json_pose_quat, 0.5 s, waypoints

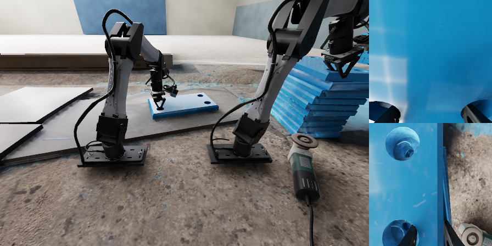R 149 -611 268, -3 -48 -87, -100 8 -1, 32. L 375 113 27, -3 1 -100, -96 -29 2, 75. Camera -416 4 419, 84 -4 -54, -4 -100 1
{"right": {"position": [0.149, -0.611, 0.268], "rotation": [0.180, 0.654, -0.714, 0.174], "gripper": 0.032}, "left": {"position": [0.375, 0.113, 0.027], "rotation": [0.005, 0.805, -0.594, -0.014], "gripper": 0.075}}

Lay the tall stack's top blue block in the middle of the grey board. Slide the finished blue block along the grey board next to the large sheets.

{"right": {"position": [0.156, -0.590, 0.274], "rotation": [0.150, 0.742, -0.626, 0.188], "gripper": 0.000}, "left": {"position": [0.328, 0.185, 0.047], "rotation": [0.002, 0.877, -0.480, -0.008], "gripper": 0.046}}
